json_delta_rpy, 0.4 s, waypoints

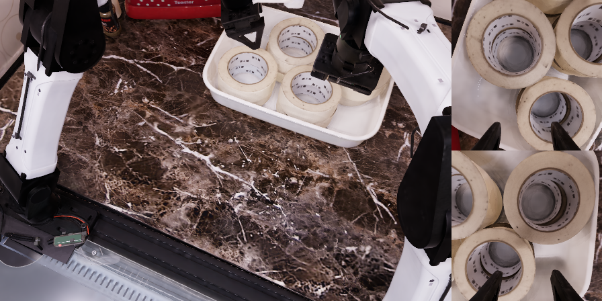R 399 -108 123, 32 1 -95, 0 -100 -1, 50. L 434 76 129, 14 -31 -94, -91 -42 0, 50. Camera -86 -96 717, 41 18 -89, 40 -92 0

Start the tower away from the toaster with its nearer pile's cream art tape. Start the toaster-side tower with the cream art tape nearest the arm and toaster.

{"right": {"position": {"x": 2.8, "y": 4.3, "z": -30.6}, "rotation": {"roll": 0.2, "pitch": -2.2, "yaw": -0.4}, "grip": 0.57}, "left": {"position": {"x": 7.3, "y": 1.9, "z": -37.6}, "rotation": {"roll": -0.3, "pitch": -1.1, "yaw": 0.4}, "grip": 0.57}}
